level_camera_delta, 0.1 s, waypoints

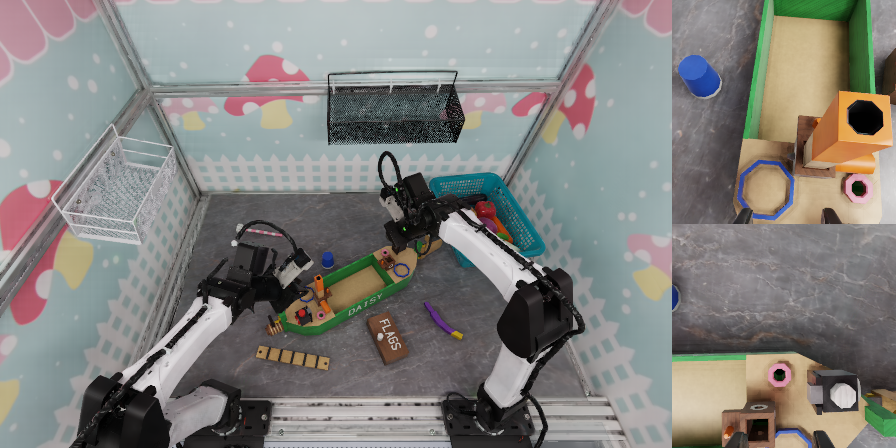R 156 693 524, -21 88 44, 88 -3 47, 29. L -93 729 383, 59 70 39, 56 -1 -83, 30. Camera 886, 0 78 63, 100 0 0

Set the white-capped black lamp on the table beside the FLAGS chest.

R520514490484497493501 L500501500500500500499
